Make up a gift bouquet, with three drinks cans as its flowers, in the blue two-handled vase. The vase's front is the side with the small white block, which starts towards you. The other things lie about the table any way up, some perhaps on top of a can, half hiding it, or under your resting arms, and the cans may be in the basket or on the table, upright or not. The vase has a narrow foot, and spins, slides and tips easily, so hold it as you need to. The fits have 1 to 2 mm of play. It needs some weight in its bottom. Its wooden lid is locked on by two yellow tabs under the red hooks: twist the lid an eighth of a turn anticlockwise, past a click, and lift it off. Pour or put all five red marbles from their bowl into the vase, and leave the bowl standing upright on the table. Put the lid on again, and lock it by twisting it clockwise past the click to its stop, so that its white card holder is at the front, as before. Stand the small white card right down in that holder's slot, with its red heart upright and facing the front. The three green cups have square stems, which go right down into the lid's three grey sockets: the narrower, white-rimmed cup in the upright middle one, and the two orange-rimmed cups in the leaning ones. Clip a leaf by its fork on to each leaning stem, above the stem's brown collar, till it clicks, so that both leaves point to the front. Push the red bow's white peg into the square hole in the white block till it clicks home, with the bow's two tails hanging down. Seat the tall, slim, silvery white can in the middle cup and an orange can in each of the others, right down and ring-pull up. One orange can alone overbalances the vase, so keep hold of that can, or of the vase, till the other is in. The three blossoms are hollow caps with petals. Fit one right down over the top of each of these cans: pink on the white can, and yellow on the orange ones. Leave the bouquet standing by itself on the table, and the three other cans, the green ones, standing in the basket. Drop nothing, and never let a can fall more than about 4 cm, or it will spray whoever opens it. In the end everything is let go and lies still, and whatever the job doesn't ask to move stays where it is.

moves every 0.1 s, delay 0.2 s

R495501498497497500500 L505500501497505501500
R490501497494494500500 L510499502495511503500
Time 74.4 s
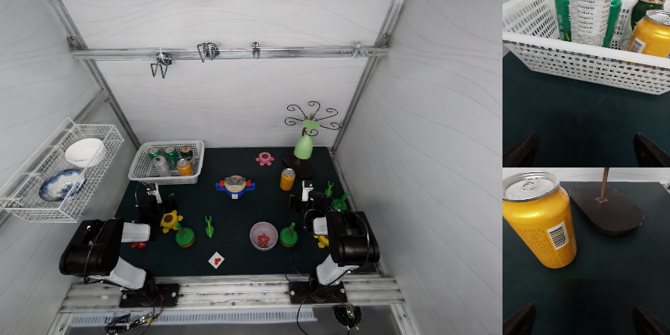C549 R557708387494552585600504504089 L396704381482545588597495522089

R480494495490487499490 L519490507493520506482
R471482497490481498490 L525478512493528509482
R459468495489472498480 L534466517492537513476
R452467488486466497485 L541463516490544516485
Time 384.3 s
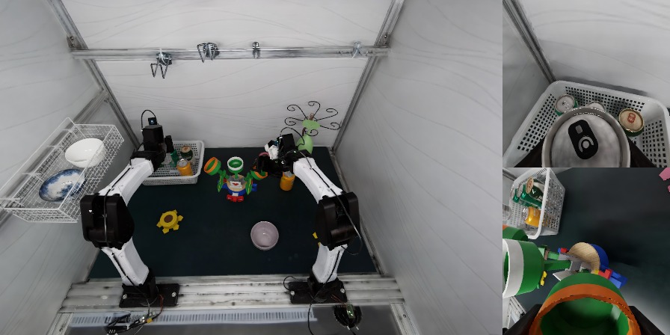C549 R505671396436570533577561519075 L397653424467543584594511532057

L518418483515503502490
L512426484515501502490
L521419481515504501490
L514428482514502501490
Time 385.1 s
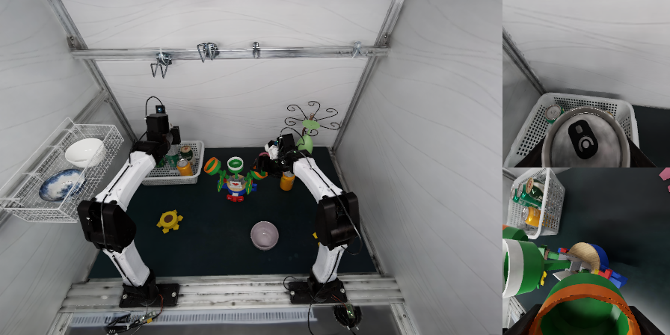C549 R505671396436570533577561519075 L411637422476541588597513521057

L528430476514508497490
L518435479514506497490
L523434477514508496490
L528436475513510495490
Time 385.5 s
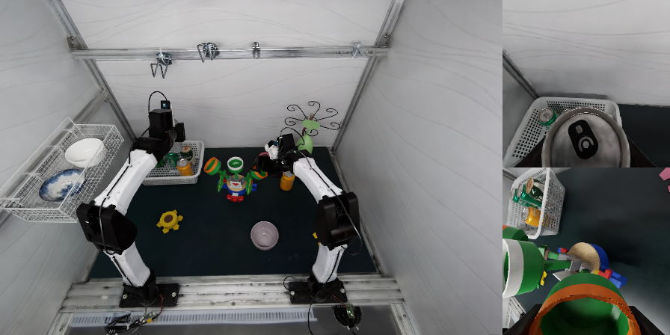C549 R505671396436570533577561519075 L420631419482540590598513514057

L532435473513511495490
L538435471513513494490
L539438471513513493490
L536441471512513493490
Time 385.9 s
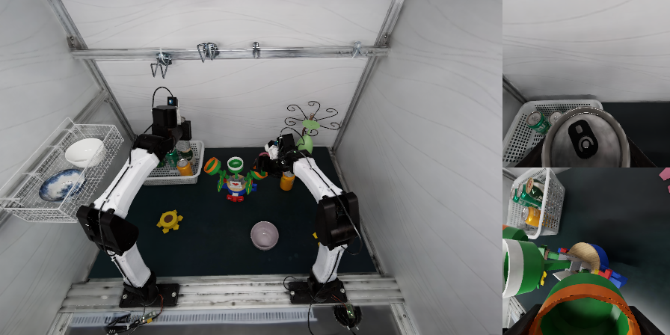C549 R505671396436570533577561519075 L431626416493540591599511502057

L535444471511513492490
L536446471511513491490
L535449472511513491490
L537454473509513490490
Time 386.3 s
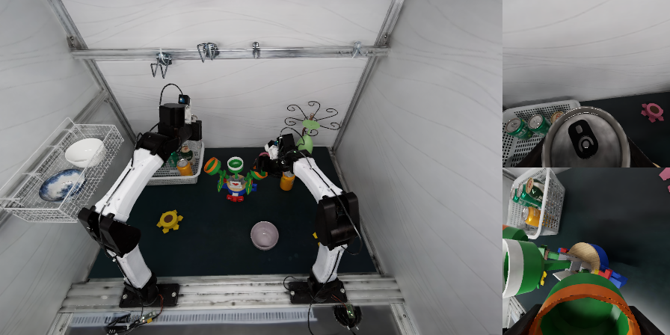C549 R505671396436570533577561519075 L445622412508541591599508488057

L538456473508513490490
L536456475508512490490
L538462479508511490490
L540470482507510491490
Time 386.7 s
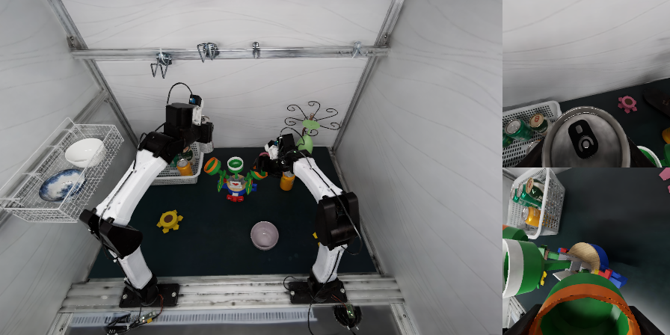C549 R505671396436570533577561519075 L458618405522541589596504474057

L537476486506509492490
L538480489505507493490
L538480491506505493490
L526475493507502493490
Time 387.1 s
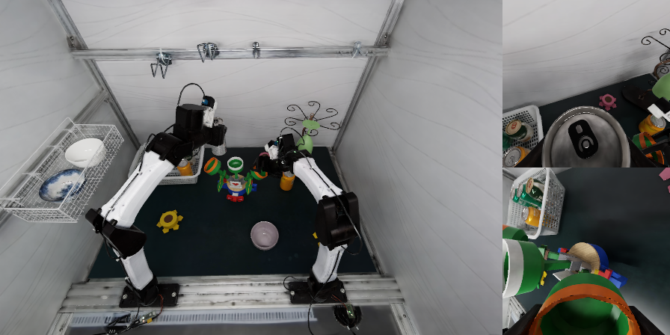C549 R505671396436570533577561519075 L472619401533542584593502463057

L519477496509499493490
L512477500510497493490
L505473502511496493490
L502479504511495493490
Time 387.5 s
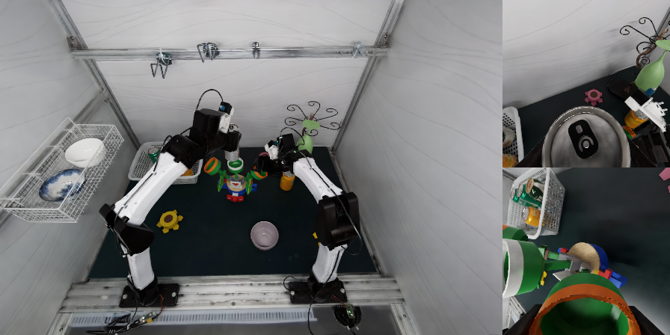C549 R505671396436570533577561519075 L482623399538544581590502457057

L501483504510496492490
L501484503510496492490
L498476500511497491490
L497465499513497490490
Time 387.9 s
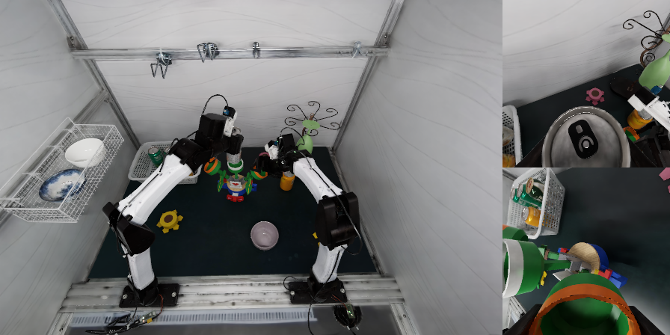C549 R505671396436570533577561519075 L484631400535547581591504459057

L495459498513497489490
L494455496514497489490
L493453495514497489490
L492454494513497490490
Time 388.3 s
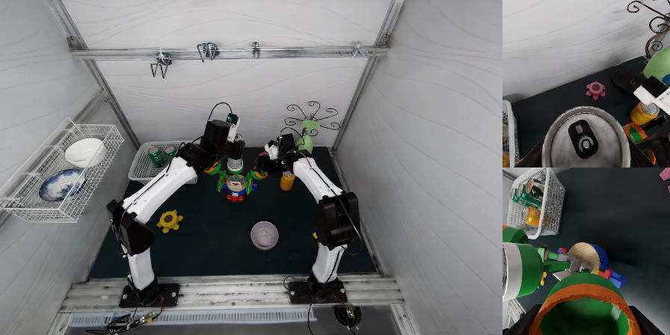C549 R505671396436570533577561519075 L485636401534548581591504459057

L492453493513497490490
L492453493512497490490
L492453493512497490490
L492452493512498490490
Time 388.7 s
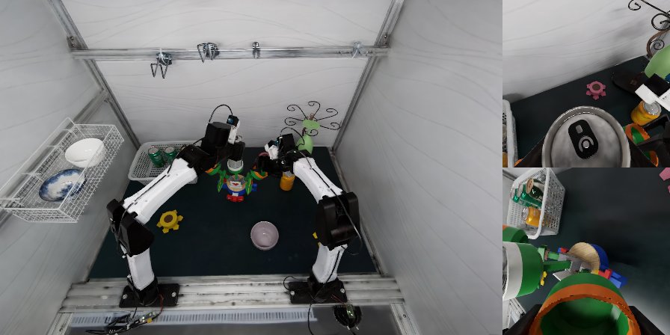C549 R505671396436570533577561519075 L485638401534548581591504459057

L492453493512498490490
L492452493512498490490
L493452494512498490490
L493453495511498491490
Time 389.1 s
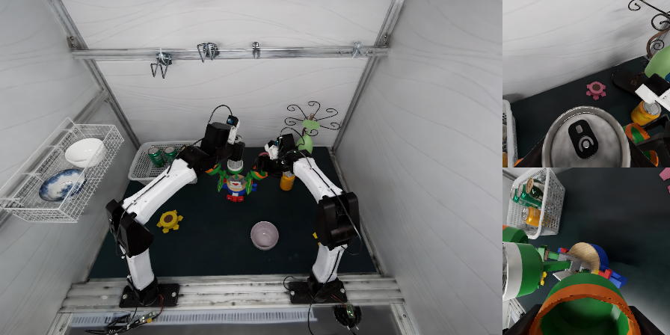C549 R505671396436570533577561519075 L484638401534548581591504459057

L495457495510498491490
L497469498508498494490
L500485501505499496490
L503500504
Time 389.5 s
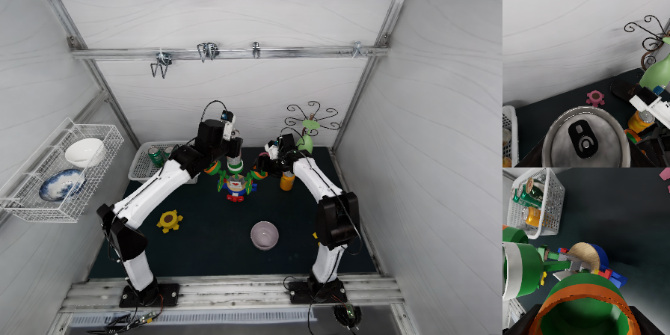C549 R505671396436570533577561519075 L482626399536537586592501461057

L503508504
L503510503
L502510503498500502490
L502510503498500502490
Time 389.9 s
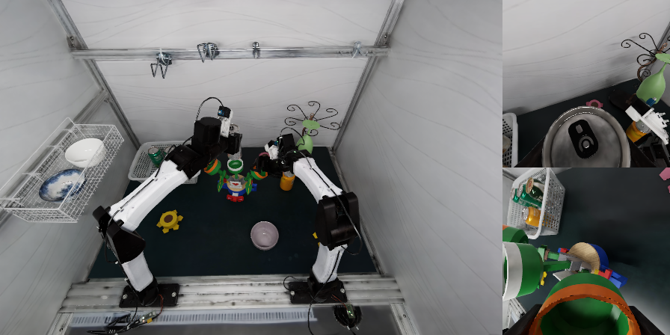C549 R505671396436570533577561519075 L482623399536534587592500462057

L502510503
L502509503
L502509502
L502506501
L500503500
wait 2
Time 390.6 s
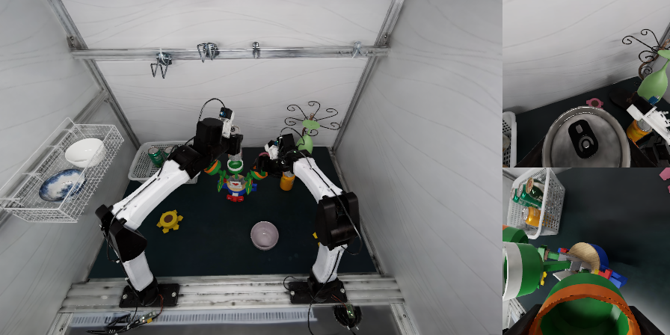C549 R505671396436570533577561519075 L483625400536535586592500462057

hold
L500502499
L500503499
L499506499
L499509498500500500490
L500508498
L499501497
L498492497504500496490
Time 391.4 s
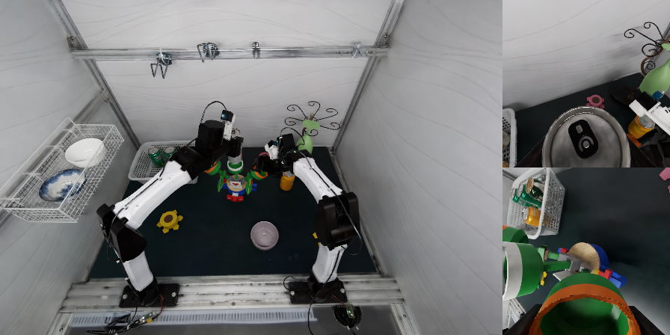C549 R505671396436570533577561519075 L483632400535540585592502462057

L498489496505500496490
L497488495505500496490
L496486494505500496490
L496483493505500496490
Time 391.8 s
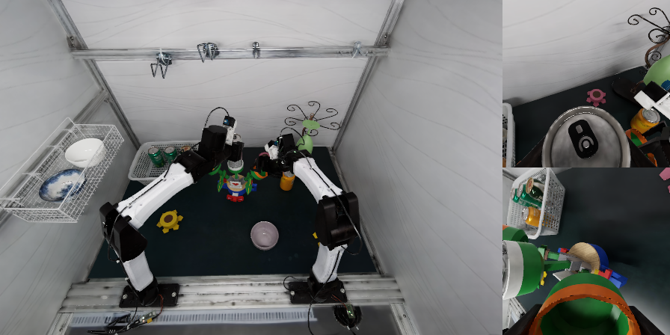C549 R505671396436570533577561519075 L484637401534541584592502462057

L496479493505500495490
L496476493506500495490
L495475493506500495490
L495476493505500495490
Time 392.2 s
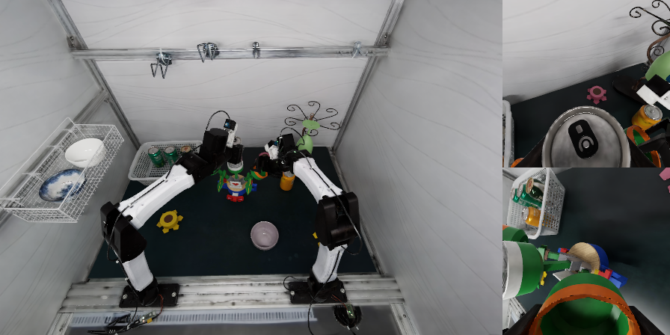C549 R505671396436570533577561519075 L484639400534542584592502462057

L496477494505500496490
L496477494505500496490
L497480495504500496490
L498485497503500497490
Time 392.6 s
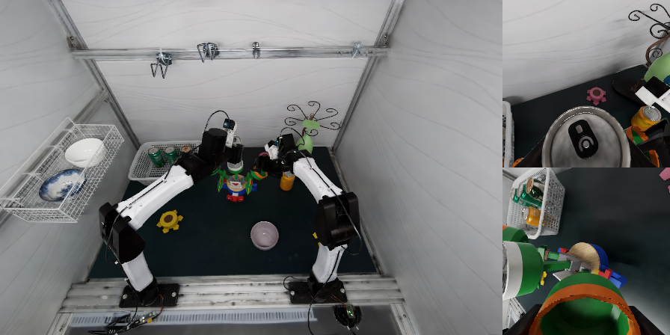C549 R505671396436570533577561519075 L483636400535540585592502462057

L499495499
L501505501
L501511501
L501512501
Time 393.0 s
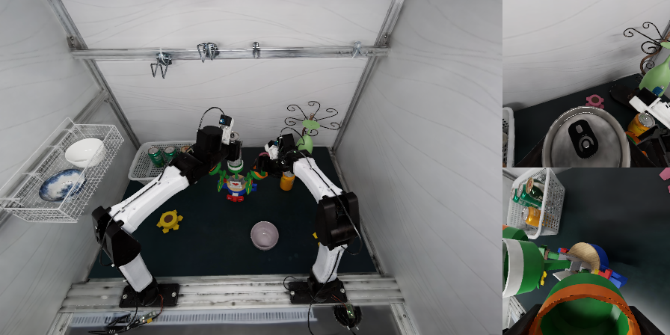C549 R505671396436570533577561519075 L482631399536535586592500462057

L501511501
L501509501
L501508501
L500508501
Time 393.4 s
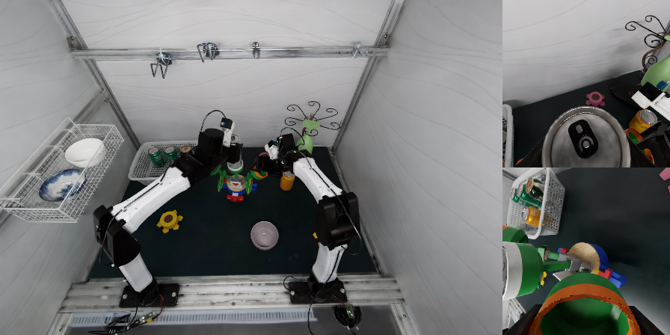C549 R505671396436570533577561519075 L483635399535537586592501462057

L500507501
L500505500
L500504500
L500504500
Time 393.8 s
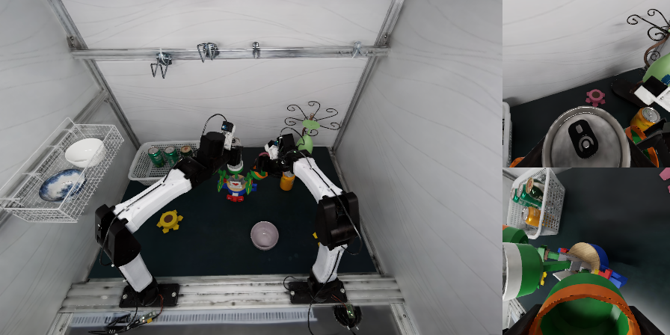C549 R505671396436570533577561519075 L483639399535538586592501462057

L499505500
L499505500500500500490
L499506500
L499507500498500501490
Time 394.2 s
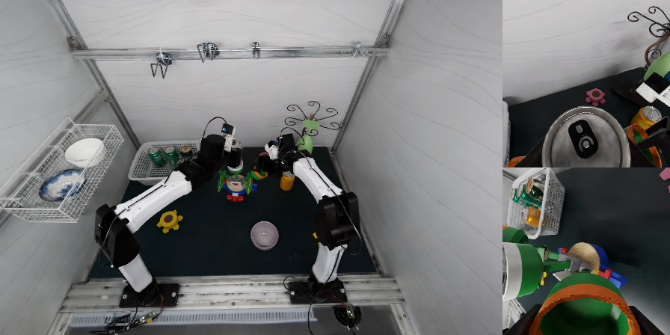C549 R505671396436570533577561519075 L483641399535537586592501462057

L499509499
L499511499497500502490
L499514499496501503490
L499516499496501503490
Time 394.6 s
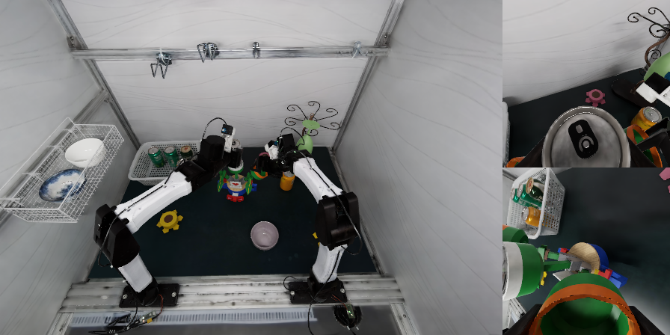C549 R505671396436570533577561519075 L483641399536536586592501462057

L499519499495501504490
L499521498495501504490
L499523498494501505490
L499525498494501505490
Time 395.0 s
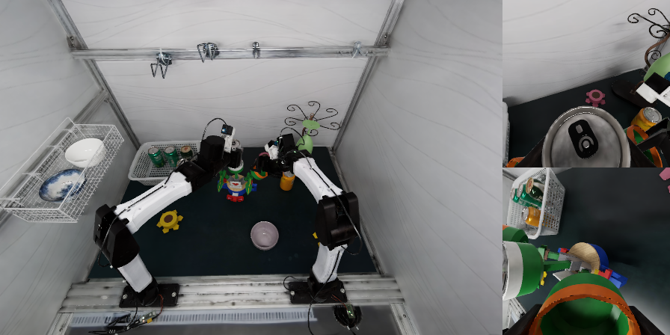C549 R505671396436570533577561519075 L483641399536536586592500462057

L499528498493501506490
L499530498492501506490
L500531498492501506490
L500533498491501507490
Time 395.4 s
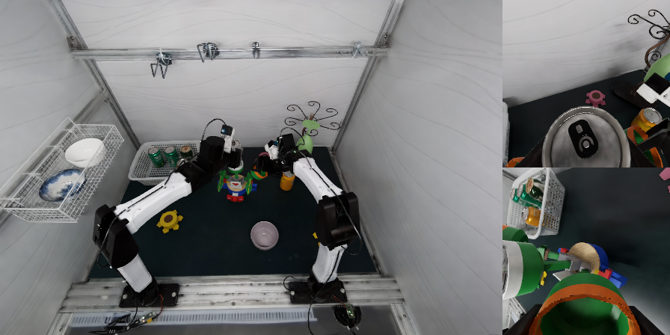C549 R505671396436570533577561519075 L482641399535535587593500462057

L500533498491501507490
L500533498491501507490
L500533498491501507490
L500533498491501507490
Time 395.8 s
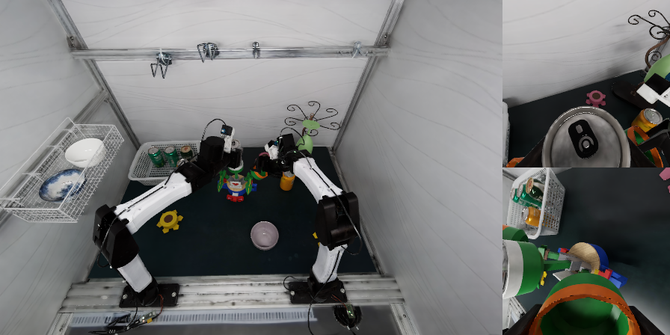C549 R505671396436570533577561519075 L482641399535535587593500462057

L500533497491501507490
L500533498491501507490
L500532498491501507490
L500531498491501506490
L500531497491501506490
L500530497492501506490
L499530498492501506490
L500500500500500500490
L500500500
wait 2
L500501500500500500519
L500501500500500500519
L500501500500500500517
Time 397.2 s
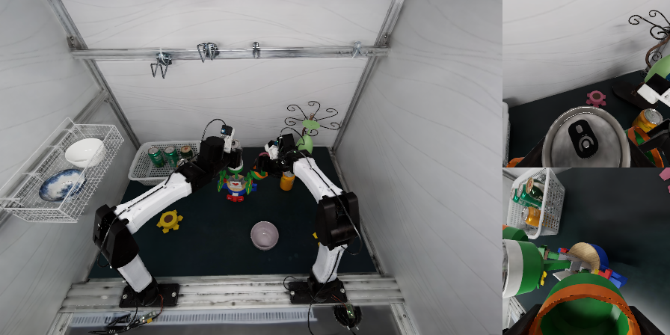C549 R505671396436570533577561519075 L482641399535535587593500462058

L501493501
L501487502503500497500
L501487502503500497500
L499485498503500497500
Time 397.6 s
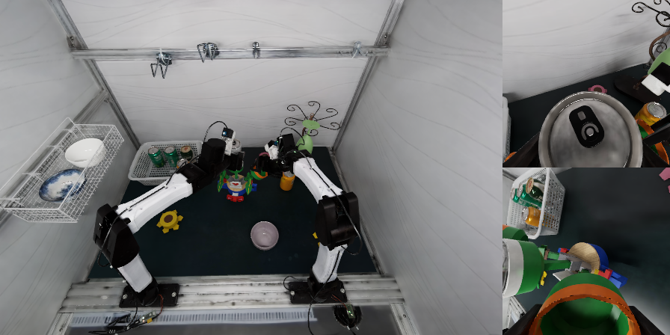C549 R505671396436570533577561519075 L482645398534538586593501462075

L496483495503499498500
L494482489503499498500
L492480483503499498500
L488478475503499498500
L485477471502499498500
L481481473501501499500
L479487476500503501500
L474496478498505500500
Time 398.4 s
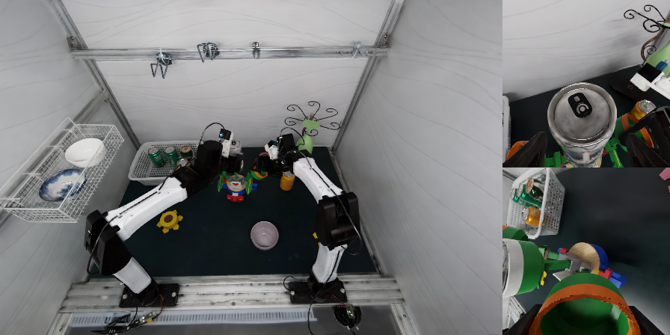C549 R505671396436570533577561519075 L480639391537536586592500461075

L472502478496508499500
L461510482493507497508
L456513483490505494508
L448520489487500494509
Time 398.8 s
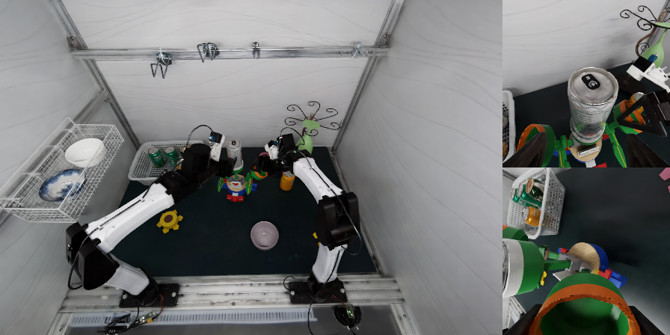C549 R505671396436570533577561519075 L472640385541539583590496457079

L443525493484496493505
L439531502482490495500
L438535507481485496500
L442537513482483499500
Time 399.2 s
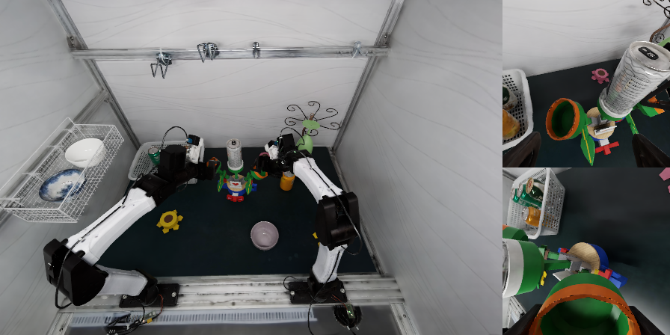C549 R505671396436570533577561519075 L452647386538547580592486465087

L445541518482482502500
L449545525482484505500
L451542529484485508500
L454536532487488510500
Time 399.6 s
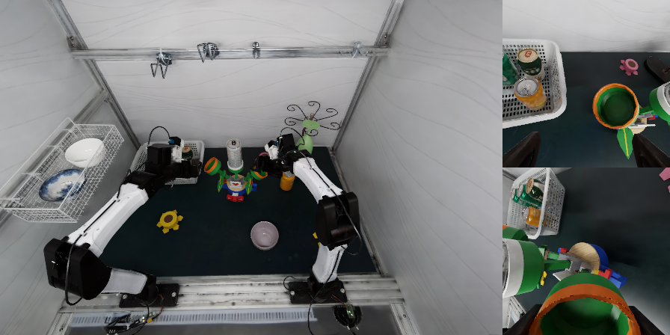C549 R505671396436570533577561519075 L434660391523562575597481486087

L456534534489490513500
L461534534491494514500
L465534533492496514500
L472531527494498512500
